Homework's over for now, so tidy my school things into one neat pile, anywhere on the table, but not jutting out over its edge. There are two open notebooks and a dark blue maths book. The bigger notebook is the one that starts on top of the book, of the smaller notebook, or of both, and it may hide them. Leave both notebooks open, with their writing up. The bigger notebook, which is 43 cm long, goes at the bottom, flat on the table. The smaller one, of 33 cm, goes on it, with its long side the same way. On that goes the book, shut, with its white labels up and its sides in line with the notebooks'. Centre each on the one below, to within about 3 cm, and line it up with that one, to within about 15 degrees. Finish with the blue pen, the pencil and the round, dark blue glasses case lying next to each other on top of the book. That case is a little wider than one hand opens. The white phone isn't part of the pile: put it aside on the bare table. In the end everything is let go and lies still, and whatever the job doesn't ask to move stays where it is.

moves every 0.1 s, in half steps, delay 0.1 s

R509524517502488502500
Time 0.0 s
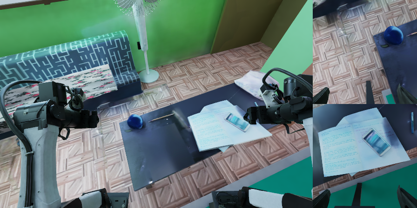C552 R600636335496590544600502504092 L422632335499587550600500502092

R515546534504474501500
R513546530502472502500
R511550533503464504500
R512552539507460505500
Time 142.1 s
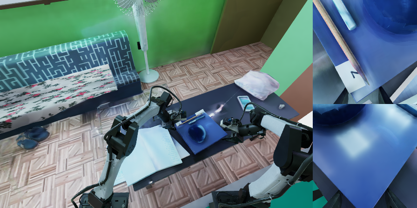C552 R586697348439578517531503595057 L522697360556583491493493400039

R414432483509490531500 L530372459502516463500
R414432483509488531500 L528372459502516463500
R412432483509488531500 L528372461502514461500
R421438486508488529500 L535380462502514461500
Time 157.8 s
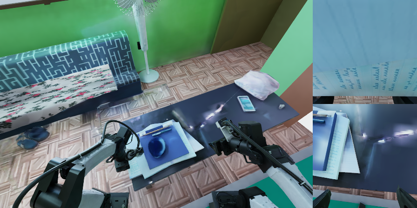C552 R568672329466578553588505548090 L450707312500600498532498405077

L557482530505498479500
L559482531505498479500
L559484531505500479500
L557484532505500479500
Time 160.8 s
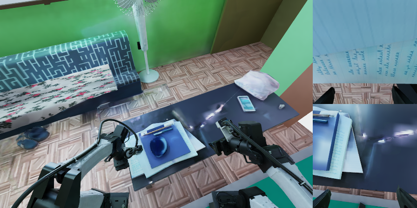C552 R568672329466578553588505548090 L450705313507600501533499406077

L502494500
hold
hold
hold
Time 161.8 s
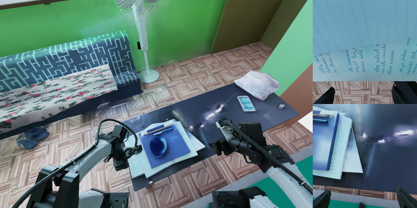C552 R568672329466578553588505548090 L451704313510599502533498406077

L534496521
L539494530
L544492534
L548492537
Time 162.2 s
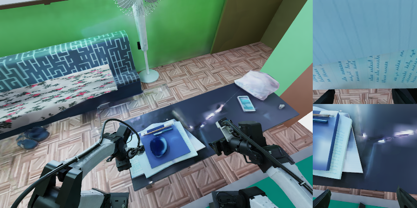C552 R568672329466578553588505548090 L454705312508600499533496406077

L554490538507500493500
L556490538507500491500
L552490535506500489500
L552490535506500489500
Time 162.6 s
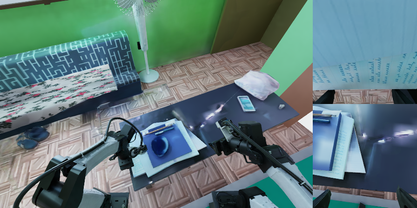C552 R568672329466578553588505548090 L456705313504600498533497406077

L554490534506500489500
L556490536506502489500
L556490536506500487500
L552490535506500487500
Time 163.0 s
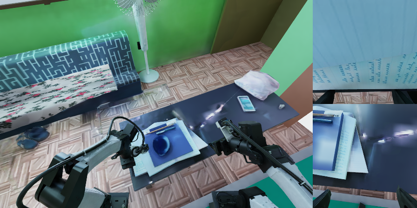C552 R568672329466578553588505548090 L457705314503600498533497406077

L547492531506500487500
L545490530508500487500
L545490530508502487500
L545490530506502487500
L545490530506500487500
L545490530508500487500
L545490530508500487500
L527492518508500487500
L507494505508502487500
L491490495506502487500
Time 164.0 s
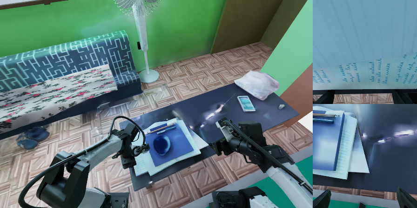C552 R568672329466578553588505548090 L458705315504600498533497406077

L478486487504502489500
L472458486
L472432488
L484404500506504497500
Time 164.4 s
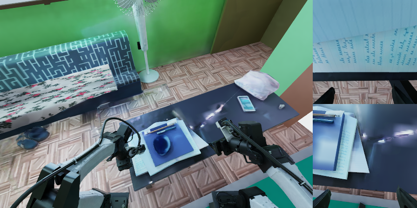C552 R568672329466578553588505548090 L454701311508600498534495406077

L494382525512504496500
L503412534516502496500
L507452533514502496500
L505480521508502499500
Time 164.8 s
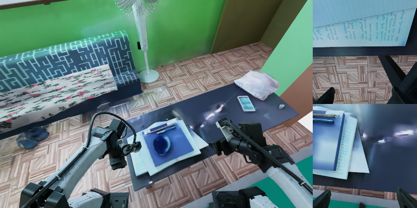C552 R568672329466578553588505548090 L452687310509600499533496406077

L505484519506500499500
L505484519506500499500
L505484519506500499500
L502488516
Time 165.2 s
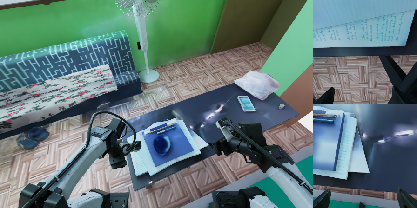C552 R568672329466578553588505548090 L452686311510600500533497406077

L502494510
L501500504
hold
hold
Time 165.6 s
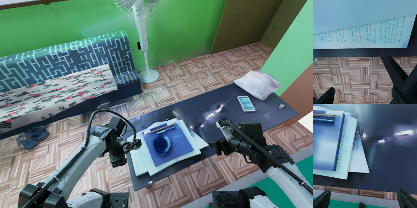C552 R568672329466578553588505548090 L452685312510599502533498405077

hold
hold
hold
hold
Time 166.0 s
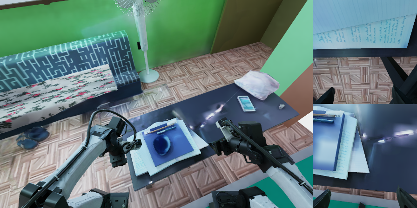C552 R568672329466578553588505548090 L452685312510600501533498405077

hold
hold
hold
hold
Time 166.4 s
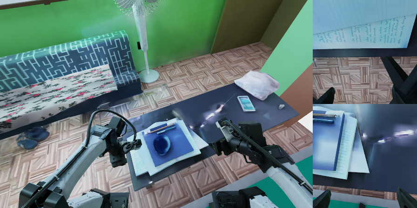C552 R568672329466578553588505548090 L452685312510600501533498405077

hold
hold
hold
hold
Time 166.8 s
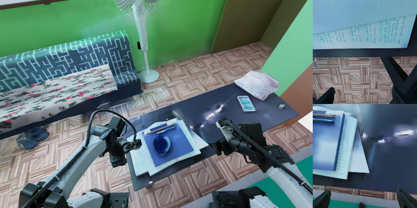C552 R568672329466578553588505548090 L452685312510600501533498405077

done
